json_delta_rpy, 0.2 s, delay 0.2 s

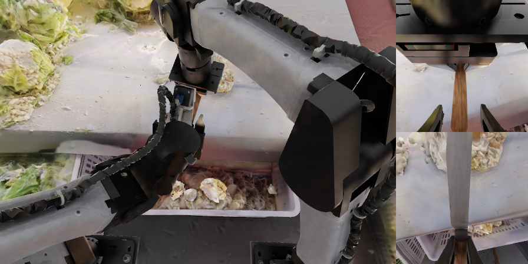R 360 4 128, 15 -4 -99, -26 -96 0, 15. L 288 21 131, 87 -22 -43, -25 -97 0, 46. Camera 49 -5 570, 42 1 -91, 4 -100 0

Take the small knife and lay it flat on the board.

{"right": {"position": {"x": -0.1, "y": 0.5, "z": 0.0}, "grip": 0.00}, "left": {"position": {"x": 0.5, "y": 0.0, "z": -0.4}, "grip": 0.39}}
